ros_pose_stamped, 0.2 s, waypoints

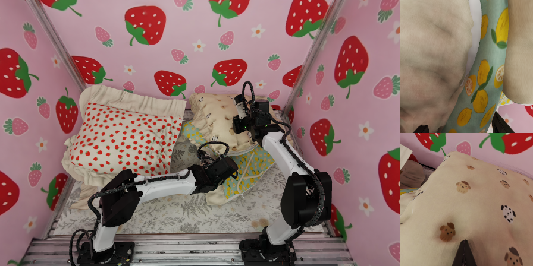R 470 -207 243, 76 34 -55, 42 -91 1, 0. L 291 -157 130, 66 -38 -65, 35 -61 71, 59. Camera -123 -48 876, 63 0 -78, -1 -100 0
right_pose: {position: {x: 0.4697, y: -0.2072, z: 0.2431}, orientation: {x: -0.859, y: -0.190, z: -0.466, w: 0.097}}
right_gripper: {position: 0.0000}
left_pose: {position: {x: 0.2910, y: -0.1568, z: 0.1295}, orientation: {x: 0.856, y: 0.306, z: 0.269, w: 0.318}}
left_gripper: {position: 0.0594}

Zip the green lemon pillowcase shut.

right_pose: {position: {x: 0.4342, y: -0.2343, z: 0.2498}, orientation: {x: -0.873, y: -0.172, z: -0.449, w: 0.085}}
left_pose: {position: {x: 0.2720, y: -0.1599, z: 0.1282}, orientation: {x: 0.848, y: 0.323, z: 0.244, w: 0.342}}
left_gripper: {position: 0.0506}
